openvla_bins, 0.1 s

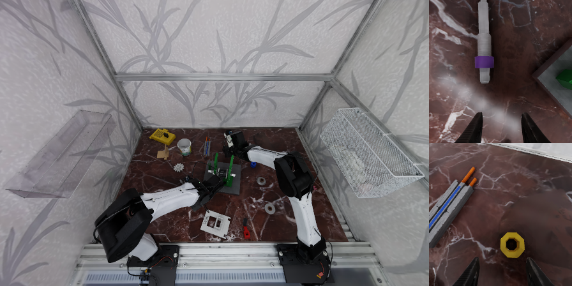R 79 37 950, -34 -3 94, 91 -27 32, 52. L -76 275 756, -14 38 91, 80 -50 33, 43. Camera 800, 0 -64 -77

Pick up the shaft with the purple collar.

126 128 127 128 127 129 143 126 126 128 130 125 129 121
